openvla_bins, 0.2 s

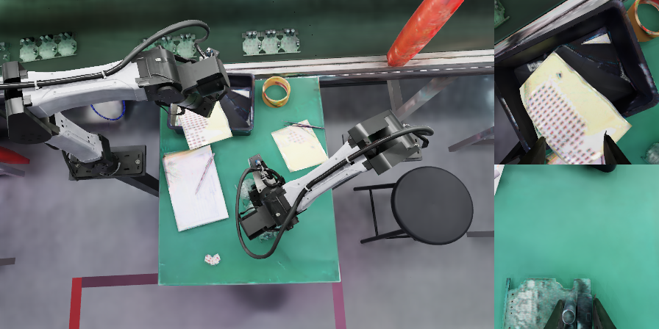R 38 52 897, -24 -32 92, 91 -41 9, 25. L -113 -163 798, 14 -9 99, 90 43 -9, 49. Camera 889, -1 -23 -97

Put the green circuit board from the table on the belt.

127 126 118 128 127 128 38 128 128 128 128 128 128 138
